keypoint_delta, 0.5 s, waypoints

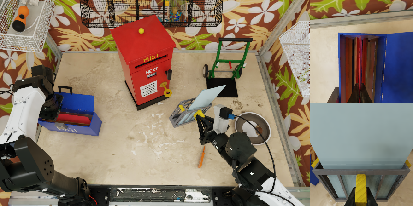R 153 647 266, -48 22 85, 85 34 39, 12. L -427 713 314, -32 95 3, 11 0 99, 3. Camera 855, -1 89 45, 100 2 0

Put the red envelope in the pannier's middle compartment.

R500498500510506505490498496 L498519505506502494507502503
